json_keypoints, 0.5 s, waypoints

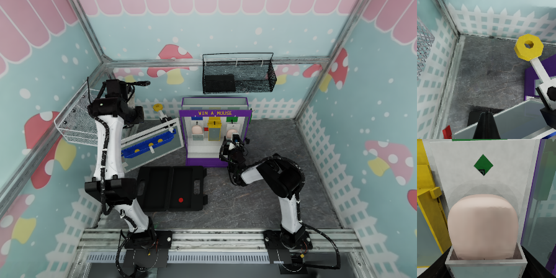R 460 -84 145, 100 -1 1, -1 -100 -5, 66. L 419 357 343, 61 8 -78, 13 -99 -1, 0. Camera -126 37 881, 62 1 -78, 0 -100 -1
{"right": {"points": [340.2, -82.3, 144.1, 460.7, -40.6, 147.4, 459.8, -126.6, 143.3]}, "left": {"points": [345.5, 347.1, 437.4, 420.4, 347.4, 343.1, 417.9, 367.2, 343.3]}}

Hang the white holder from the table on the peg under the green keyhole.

{"right": {"points": [340.1, -81.8, 140.2, 460.1, -47.1, 140.3, 460.0, -116.8, 137.6]}, "left": {"points": [346.0, 347.3, 437.6, 421.1, 347.7, 343.4, 418.5, 367.6, 343.6]}}
